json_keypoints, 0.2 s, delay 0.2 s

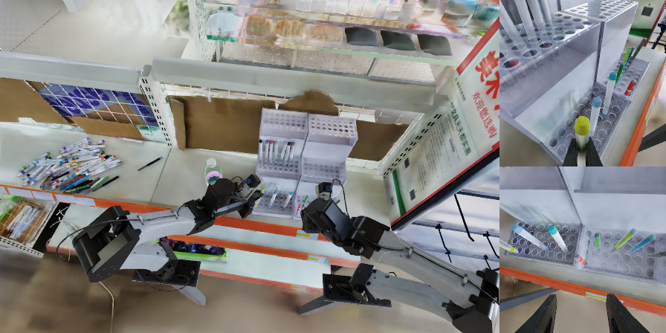R 185 -135 147, 61 23 -76, 14 -97 -19, 48. L 243 29 134, 54 -74 -40, -81 -59 0, 9. Camera -157 44 926, 54 3 -84, 9 -100 2
{"right": {"points": [112.6, -163.4, 238.6, 180.5, -102.2, 153.7, 190.0, -168.6, 140.9]}, "left": {"points": [178.8, 118.5, 181.7, 231.7, 20.7, 134.2, 255.3, 37.8, 134.2]}}

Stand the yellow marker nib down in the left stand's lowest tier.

{"right": {"points": [112.5, -163.5, 238.4, 180.2, -102.0, 153.5, 189.9, -168.8, 140.6]}, "left": {"points": [176.4, 122.8, 164.0, 233.4, 25.0, 122.6, 251.9, 38.4, 122.7]}}
